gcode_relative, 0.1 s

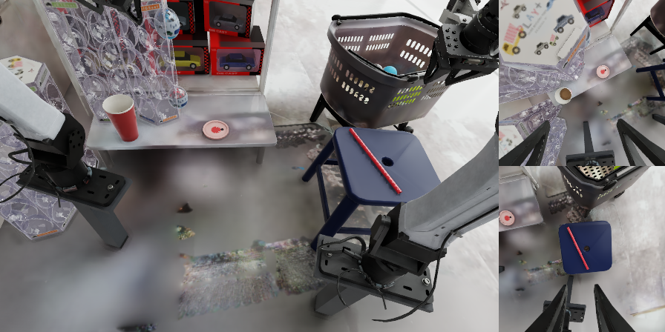R 303 -338 422, 30 2 -95, 16 -99 3, 39. L 291 321 414, 44 -3 -90, -9 -100 0, 95. Camera -229 -88 690, 61 10 -78, 27 -96 9

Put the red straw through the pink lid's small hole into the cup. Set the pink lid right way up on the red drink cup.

T1 G91 G1 X4.2 Y2.6 Z-13.5 A-0.7 B1.9 C1.4 S37.8
T2 G91 G1 X4.4 Y-6.0 Z-13.2 A-0.1 B-0.2 C-0.7 S94.6
